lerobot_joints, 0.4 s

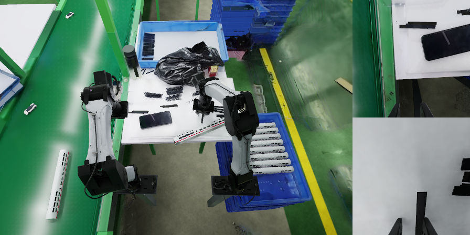R joints 21 118 85 -58 -1 29, 354 -92 30, -1 2 -100, -14 -99 -2, 25. L joints 12 72 76 -78 3 12, 243 272 214, 29 0 -96, 0 -100 0, 24. Camera -172 25 921, 49 2 -87, 1 -100 -1
{"right_j1.pos": 20.9, "right_j2.pos": 117.5, "right_j3.pos": 85.3, "right_j4.pos": -58.1, "right_j5.pos": -0.9, "right_j6.pos": 28.8, "right_grip.pos": 26, "left_j1.pos": 12.2, "left_j2.pos": 71.9, "left_j3.pos": 76.2, "left_j4.pos": -78.1, "left_j5.pos": 3.4, "left_j6.pos": 11.6, "left_grip.pos": 25}

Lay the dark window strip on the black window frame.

{"right_j1.pos": 20.6, "right_j2.pos": 116.5, "right_j3.pos": 86.2, "right_j4.pos": -60.3, "right_j5.pos": -0.2, "right_j6.pos": 29.2, "right_grip.pos": 27, "left_j1.pos": 12.2, "left_j2.pos": 71.9, "left_j3.pos": 76.2, "left_j4.pos": -78.1, "left_j5.pos": 3.4, "left_j6.pos": 11.6, "left_grip.pos": 25}
